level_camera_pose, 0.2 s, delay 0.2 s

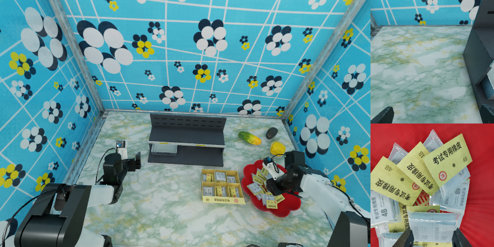R 407 746 313, 2 96 27, 94 -11 32, 40. L -244 715 448, 1 40 92, 100 -1 -1, 93. Camera 797, 2 74 67, 100 -3 0
R602686328502596527594489532040 L439679362501540592600499499093

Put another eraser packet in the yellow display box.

R582675327503599513564488576036
